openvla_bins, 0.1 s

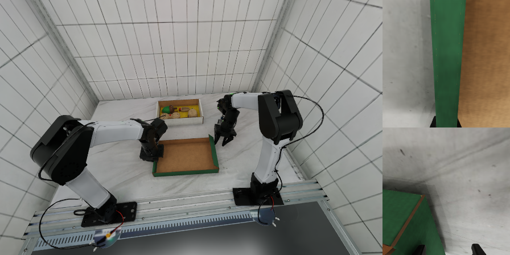R 146 81 765, -25 84 49, 97 21 15, 40. L -175 161 730, 2 64 77, 100 -5 2, 8. Camera 675, 0 -66 -75

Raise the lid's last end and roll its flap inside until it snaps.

128 126 126 128 125 133 113 128 128 128 128 128 128 0
